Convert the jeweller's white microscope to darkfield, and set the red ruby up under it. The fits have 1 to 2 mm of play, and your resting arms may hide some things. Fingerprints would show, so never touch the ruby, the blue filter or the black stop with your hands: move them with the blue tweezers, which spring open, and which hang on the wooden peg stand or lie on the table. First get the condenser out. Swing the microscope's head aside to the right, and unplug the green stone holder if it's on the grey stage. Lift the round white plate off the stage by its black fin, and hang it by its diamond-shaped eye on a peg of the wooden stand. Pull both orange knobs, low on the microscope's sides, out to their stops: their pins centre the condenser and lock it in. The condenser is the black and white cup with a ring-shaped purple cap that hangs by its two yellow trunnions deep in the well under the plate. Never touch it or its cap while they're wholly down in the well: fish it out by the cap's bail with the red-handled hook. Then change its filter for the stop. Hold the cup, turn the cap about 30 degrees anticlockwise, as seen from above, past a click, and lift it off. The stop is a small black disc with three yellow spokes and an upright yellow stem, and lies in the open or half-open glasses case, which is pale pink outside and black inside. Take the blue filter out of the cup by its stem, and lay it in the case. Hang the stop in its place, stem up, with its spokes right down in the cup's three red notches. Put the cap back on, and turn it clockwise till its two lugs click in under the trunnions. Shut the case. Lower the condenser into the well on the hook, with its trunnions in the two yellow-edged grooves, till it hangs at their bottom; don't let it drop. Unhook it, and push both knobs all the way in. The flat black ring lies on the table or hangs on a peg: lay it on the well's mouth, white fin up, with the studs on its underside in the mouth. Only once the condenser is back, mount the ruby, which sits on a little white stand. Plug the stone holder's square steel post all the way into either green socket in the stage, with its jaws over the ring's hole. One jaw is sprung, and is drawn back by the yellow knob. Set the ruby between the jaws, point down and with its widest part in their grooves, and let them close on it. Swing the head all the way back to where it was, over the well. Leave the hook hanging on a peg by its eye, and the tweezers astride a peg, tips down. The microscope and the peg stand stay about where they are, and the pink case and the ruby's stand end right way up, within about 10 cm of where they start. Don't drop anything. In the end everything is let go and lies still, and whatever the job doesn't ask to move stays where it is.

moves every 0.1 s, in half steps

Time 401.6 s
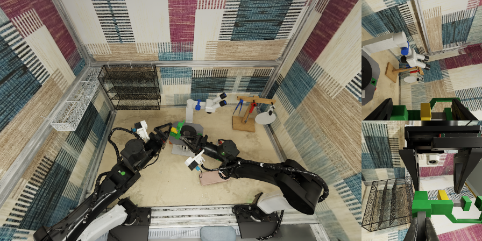C551 R501641343409475534523403490010 L488630348556503582523404487070

R515494526495514504491 L507536488488506503500
R511498522495512503491 L509536487488506503500
R508500516496508502491 L508532489490506503500
R505502511 L505524491492504502500
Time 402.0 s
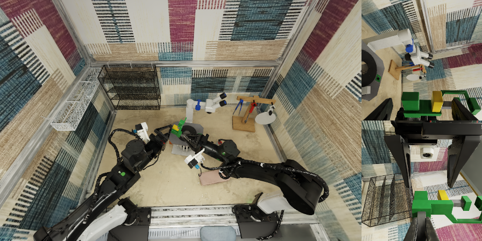C551 R502640346411474538525404490010 L488634347557507582524403491070

R503502505 L505514493
L503504496
hold
hold
